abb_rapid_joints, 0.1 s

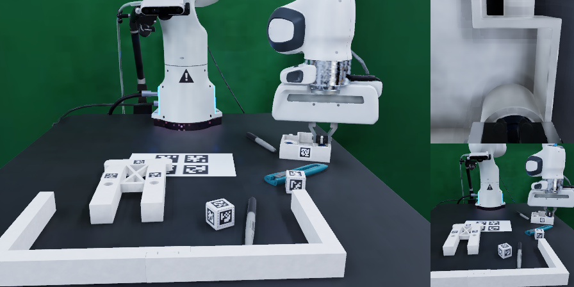R joints 49 19 -5 -154 12 174 95, 296 265 47, 0 2 -100, 32 95 2, 5. Camera 1059 -27 279, -95 9 -30, 10 100 1
MoveAbsJ [49.0,19.2,-4.7,-154.2,12.4,174.1,95.2], vmax, fine, tool0;
g_MoveTo 4.9;

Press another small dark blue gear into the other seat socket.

MoveAbsJ [48.8,24.0,-4.5,-151.9,12.4,175.9,95.2], vmax, fine, tool0;
g_MoveTo 3.8;
